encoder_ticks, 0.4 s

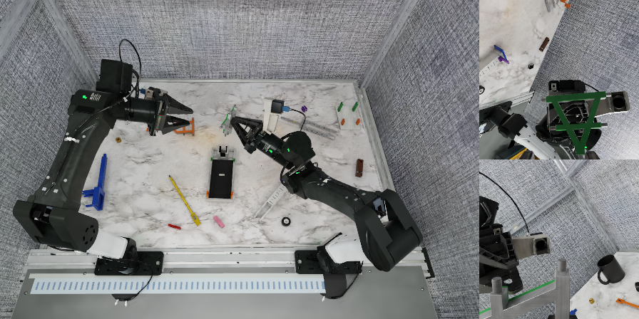R joints 33 80 39 53 -23 42, 315 -18 308, 54 82 20, 74 -34 -58, 8. L joints -10 87 94 -60 56 -63, 308 107 334, 18 -88 -45, 42 -34 84, 32. Camera -144 -15 923, 48 -2 -87, -1 -100 2
2429,2953,2488,2656,1788,2522,8,1935,3032,3113,1362,2683,1336,32

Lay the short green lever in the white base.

2445,3002,2496,2743,1786,2587,0,1923,3018,3187,1233,2775,1250,32
